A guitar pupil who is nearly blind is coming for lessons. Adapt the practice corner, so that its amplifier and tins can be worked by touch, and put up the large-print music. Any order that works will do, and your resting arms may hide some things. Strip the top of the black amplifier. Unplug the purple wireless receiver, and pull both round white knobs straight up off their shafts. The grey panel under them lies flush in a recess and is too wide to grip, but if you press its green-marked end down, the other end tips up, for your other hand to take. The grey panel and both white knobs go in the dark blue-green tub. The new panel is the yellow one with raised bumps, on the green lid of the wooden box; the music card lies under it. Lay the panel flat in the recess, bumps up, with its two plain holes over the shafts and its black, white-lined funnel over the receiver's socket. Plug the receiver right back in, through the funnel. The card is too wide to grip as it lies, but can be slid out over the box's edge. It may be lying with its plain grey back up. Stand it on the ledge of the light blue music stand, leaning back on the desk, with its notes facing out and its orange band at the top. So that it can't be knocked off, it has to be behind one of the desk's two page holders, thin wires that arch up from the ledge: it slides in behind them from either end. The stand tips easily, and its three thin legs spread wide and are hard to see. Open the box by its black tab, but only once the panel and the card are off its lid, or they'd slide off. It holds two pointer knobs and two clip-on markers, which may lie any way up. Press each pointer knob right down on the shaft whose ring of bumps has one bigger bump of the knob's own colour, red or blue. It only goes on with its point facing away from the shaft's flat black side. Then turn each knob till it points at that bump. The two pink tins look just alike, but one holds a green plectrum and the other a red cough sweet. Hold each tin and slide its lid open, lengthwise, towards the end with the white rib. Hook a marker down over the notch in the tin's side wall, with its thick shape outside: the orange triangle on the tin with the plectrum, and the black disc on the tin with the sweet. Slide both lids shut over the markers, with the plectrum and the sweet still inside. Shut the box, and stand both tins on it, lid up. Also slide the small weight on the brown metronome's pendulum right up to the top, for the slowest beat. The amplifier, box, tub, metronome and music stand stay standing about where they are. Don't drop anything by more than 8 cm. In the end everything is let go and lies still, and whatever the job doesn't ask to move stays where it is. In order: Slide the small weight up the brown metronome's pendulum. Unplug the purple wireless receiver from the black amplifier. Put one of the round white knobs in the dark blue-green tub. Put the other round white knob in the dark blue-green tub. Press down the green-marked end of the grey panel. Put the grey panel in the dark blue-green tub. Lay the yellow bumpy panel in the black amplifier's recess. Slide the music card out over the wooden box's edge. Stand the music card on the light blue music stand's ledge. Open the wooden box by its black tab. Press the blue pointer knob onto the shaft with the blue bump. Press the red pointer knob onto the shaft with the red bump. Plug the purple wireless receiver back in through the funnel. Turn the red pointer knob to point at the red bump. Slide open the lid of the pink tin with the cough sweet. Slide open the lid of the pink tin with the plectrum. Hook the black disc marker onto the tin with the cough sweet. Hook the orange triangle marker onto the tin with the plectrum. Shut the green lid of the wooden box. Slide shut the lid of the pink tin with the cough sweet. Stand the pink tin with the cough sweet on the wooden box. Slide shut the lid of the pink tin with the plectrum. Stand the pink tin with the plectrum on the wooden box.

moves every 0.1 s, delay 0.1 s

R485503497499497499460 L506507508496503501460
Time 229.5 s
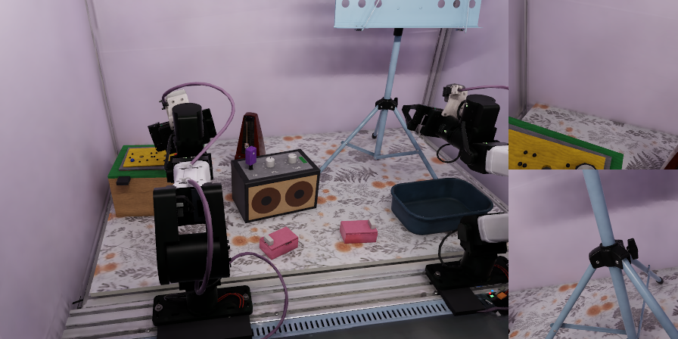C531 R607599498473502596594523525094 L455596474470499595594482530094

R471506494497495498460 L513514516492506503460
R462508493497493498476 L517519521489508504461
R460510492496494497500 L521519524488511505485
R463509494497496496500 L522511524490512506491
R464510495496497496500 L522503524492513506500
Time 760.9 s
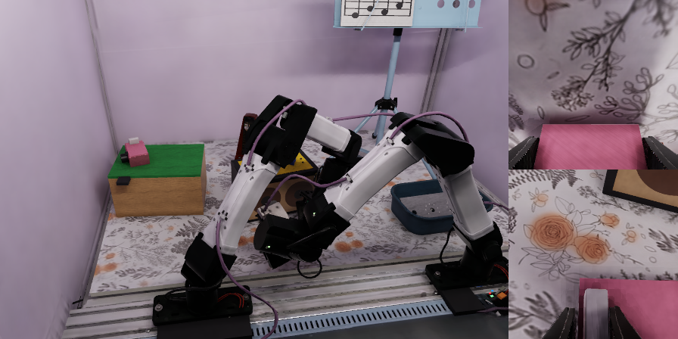C531 R509659436465559573584485553016 L535665453471594481554500416052

R501500500501500500493 L501500500500500500495
R501500500501500500493 L500500500500500500495
R508500505 L500500501500500500505
R516500510
R523500514
R529500518
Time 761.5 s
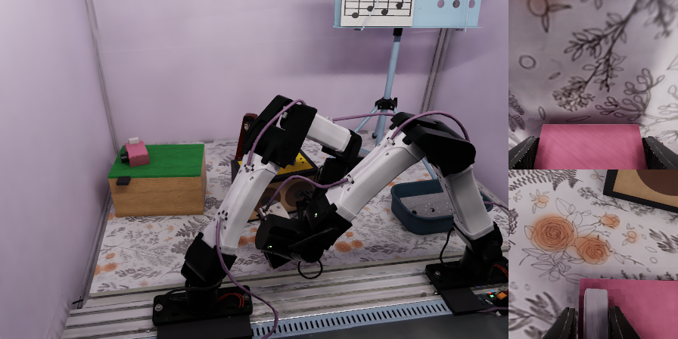C531 R509659436464559573584486553016 L535665453472594482554500416052

R530500518500501497490
R527500517500501497490
R524500515500500496490
R521501512501500495500 L498501498
R520501511501500495500 L498501498
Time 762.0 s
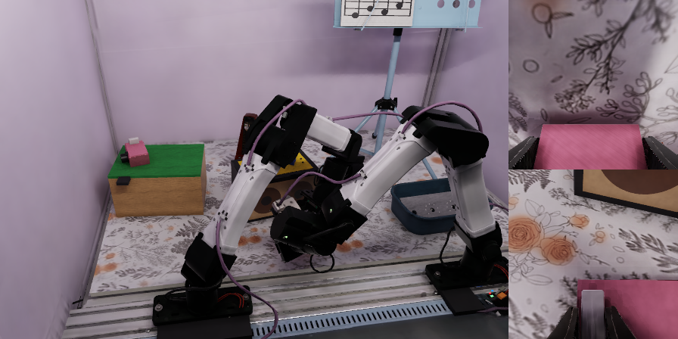C531 R516659440463558572584489553012 L536664453472594482554500416052

R519501511501500495500 L498501498
R520501512501500495505 L498501498
R520501512501500495500 L498501498
R520501512501500495500 L498500498
R519501511501500495500 L498500498
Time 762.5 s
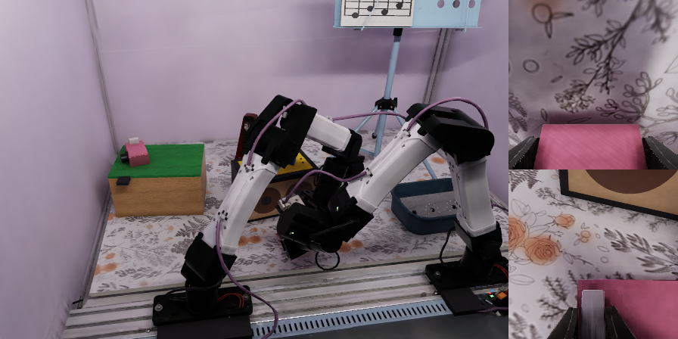C531 R519659442462558572584489553012 L536664453472594482554500416052

R516501510501500495500 L498501498
R514502508501500495500 L498500498
R512502507501500495500 L498501498
R512502507501500495500 L498500498
R512502507501500495500 L498500498
R512501507501500495500 L499500498
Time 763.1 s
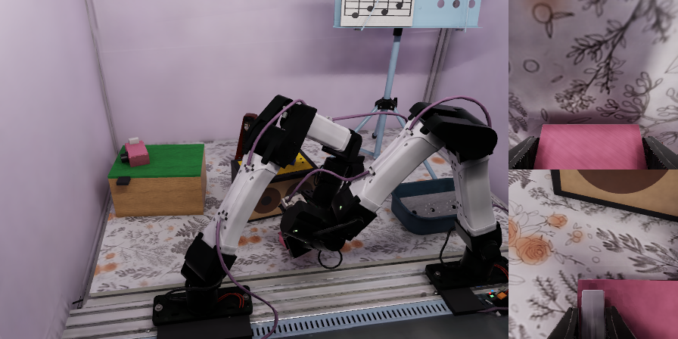C531 R520659443462558572584489553012 L536664453472594482554500416052

R511502506501500495500 L499500498
R509502505501500495500 L499500498
R507502504502500495500 L498500499
R507501504502500495500 L498501499
R506501503502501496500 L498501499
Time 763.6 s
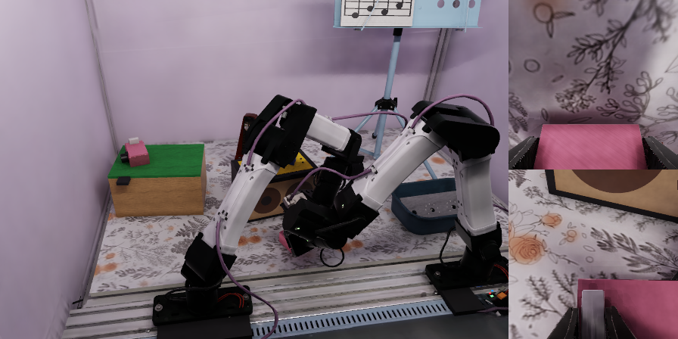C531 R521659444462559571584489553012 L536664454473594482554499416052

R505501503502501496500 L498501499
R505501503502501497500 L498501499
R505501503502501497500 L498501499
R505501503502501497500 L498501499
R505501503502501497500 L498501499
R505501503502501497500 L498501499
R505501502502501497500 L498501499
R502500501501500498522 L499500500
R500500500500500500522 L500500500500500500500
R499500499499501502516
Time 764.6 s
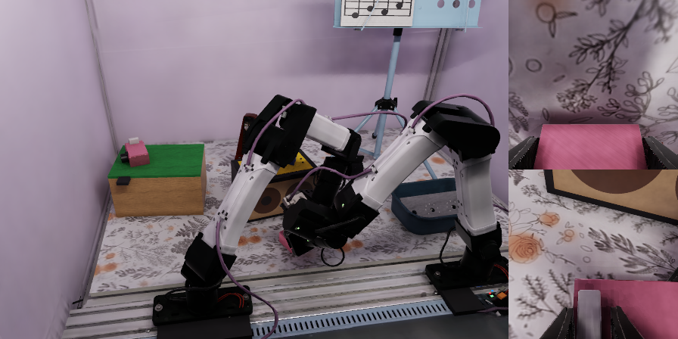C531 R522658445464559572583485554025 L536664454473594482555499416052

R493502494497500505500
R497492486497501506500
R501483477497501506500
R508475467497501505500
R514468460498502505500
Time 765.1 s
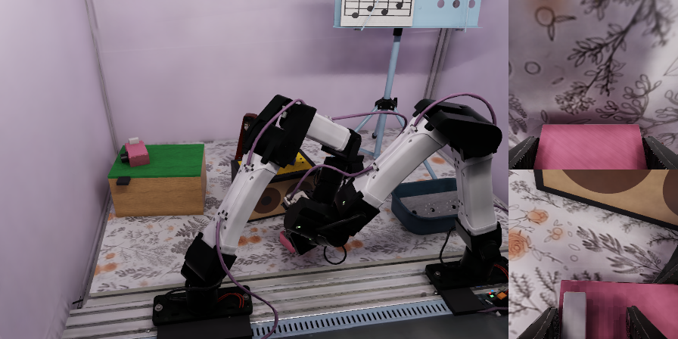C531 R524658444466560573582481554034 L536665453474595481556498417052

R508471466498503508500 L496500501
R512472470497505511500 L497500501
R512473471496507515500 L500500503
R510474470495507517500 L503500504
R516476476494509518500 L503500504
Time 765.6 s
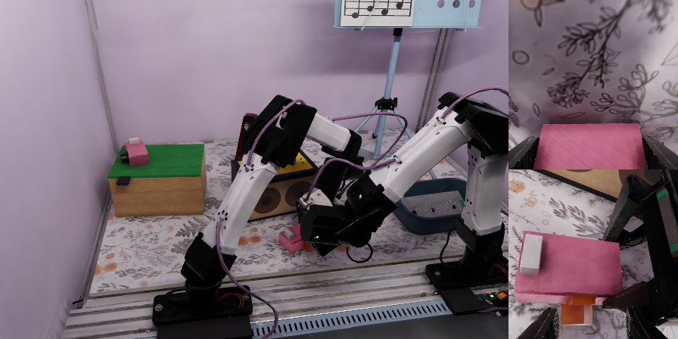C531 R536650438473560575580471552034 L535664452472594480555498416052

R522481484493511518500 L503500503
R530484489492512518500 L504500503
R520489488493510517500 L504500503
R519489488493510518500 L504492503
R520490489493510518500 L503483503
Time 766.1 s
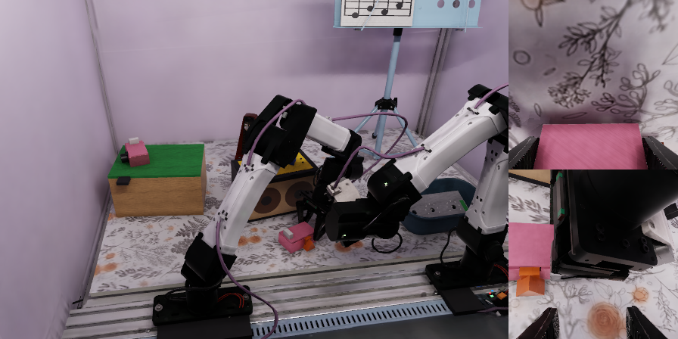C531 R550644437478560577586475544034 L535664452472594480554499416052

R528490491493511518500 L503474503
R519491490493509517500 L503475502
R518490492493511518500 L499469500
R520491494493513517500 L495464499501501498500
R528490496492515517500 L492457499501502497500
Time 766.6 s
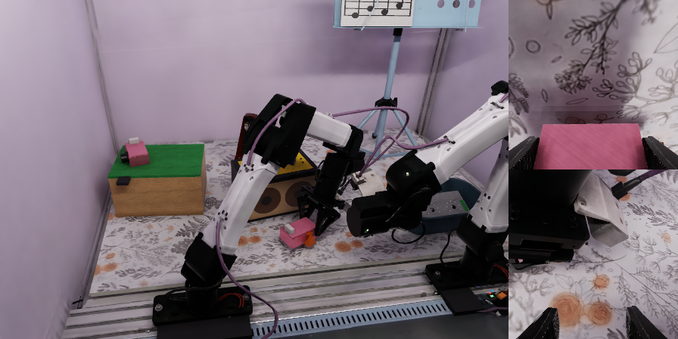C531 R562640439484560578592481534034 L535661453471594480554498416052

R518493494493512516500 L494462501502502496500
R517493496492514516500 L487459501502503496500
R516494499491516516500 L479459500502504496500
R517493501490518516500 L474458499502505496500
R517491503489520518500 L468456497502506496500
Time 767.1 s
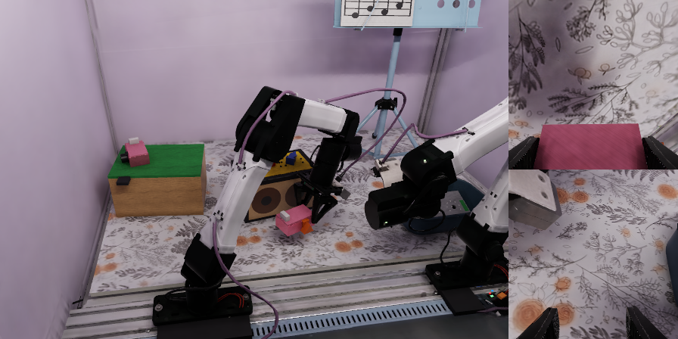C531 R574634443491560579597487521034 L532649453475595482551498414052

R515491503489521518500 L465458496502508496500
R510492502489519517500 L466464495502508497500
R507490502489520518500 L465465497503509497500
R505488503490520519500 L464465499505509496500
R503488502490519519500 L466468499505509496500
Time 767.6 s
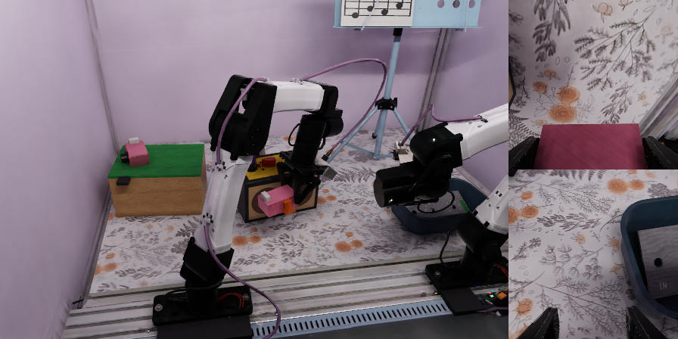C531 R585629449505564577600493500034 L521635453480597488544499410052

R503488503491519519500 L464468501507510497500
R503488504491519520500 L463469503507511497500
R500489504491518519500 L465473504507510498500
R500488505492519520500 L463475507508511499500
R499487506492518519500 L462476510508511500500
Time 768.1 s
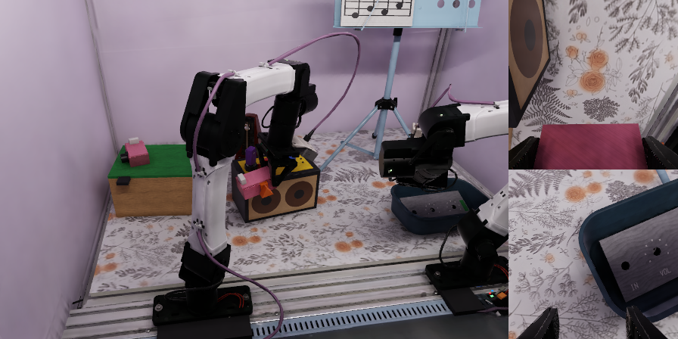C531 R595624455517568571597499477034 L508623454485599499536505407052

R498488506493517519500 L464479510508512501500
R490492502494511517500 L462481514507512503500
R483497498496505515500 L462482517506513504500
R477500496497501514500 L464485518505512505500
R476501496498501514500 L463486523504513505500
